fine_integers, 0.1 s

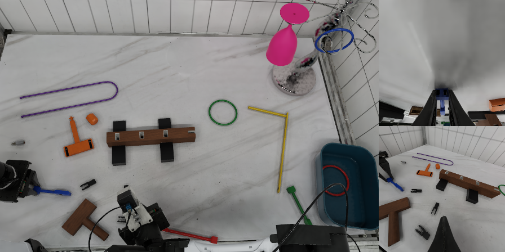R 148 89 108, 82 33 -46, 42 -90 10, 0. L 202 373 16, -4 -24 -97, 99 -15 0, 19. Camera 0 11 849, 42 -7 -90, -3 -100 6
14848,8903,10771,-24898,-6416,-15508,0,20151,37289,1568,22497,19426,-2797,1943

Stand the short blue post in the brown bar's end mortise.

15084,8689,10807,-24812,-6522,-15484,0,20080,37224,1864,22568,19355,-2788,712
